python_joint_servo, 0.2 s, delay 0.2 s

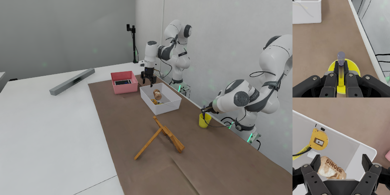R joints 15 0 11 -118 -5 120 6, 503 -164 162, 8 -4 -100, 40 -91 7, 80. L joints -7 -28 10 -154 -37 103 120, 298 287 134, -23 -67 -71, -97 21 12, 11. Camera 1005 826 727, -38 -76 -53, -90 44 0
right.servo_j([0.255, -0.003, 0.198, -2.057, -0.091, 2.093, 0.109])
right.gripper.move(0.080)
left.servo_j([-0.119, -0.482, 0.170, -2.685, -0.642, 1.790, 2.092])
left.gripper.move(0.011)

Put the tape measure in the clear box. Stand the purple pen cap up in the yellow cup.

right.servo_j([0.190, 0.013, 0.130, -2.028, -0.065, 2.007, -0.283])
right.gripper.move(0.079)
left.servo_j([-0.125, -0.452, 0.165, -2.709, -0.669, 1.843, 2.122])
left.gripper.move(0.000)
